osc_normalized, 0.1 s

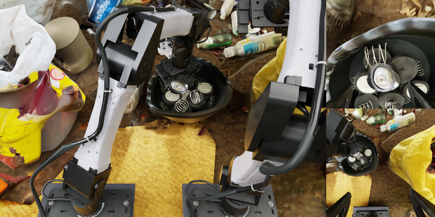R 272 -217 362, 47 -1 -88, 1 -100 1, 92. L 400 -46 76, 13 8 -99, 53 -85 0, 87. Camera -250 -2 754, 62 0 -79, 0 -100 1

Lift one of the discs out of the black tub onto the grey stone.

[0.000, 0.000, 0.000, 0.000, 0.000, 0.000, -1.00, 0.000, 0.001, -0.019, 0.000, 0.000, 0.000, -0.90]
